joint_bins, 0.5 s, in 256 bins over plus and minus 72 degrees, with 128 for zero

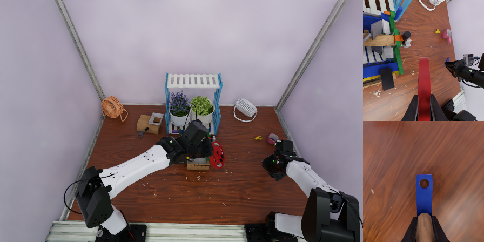R joints -12 75 38 -31 2 45, 265 -366 48, 35 -11 -93, -80 -55 -24, 18. L joints -51 91 78 -30 4 -50, 274 -59 225, 40 -62 -67, -20 -78 60, 15. Camera -115 58 882, 64 0 -77, 0 -100 0

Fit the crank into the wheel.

122 102 106 140 87 79 0 128 128 128 128 128 128 0
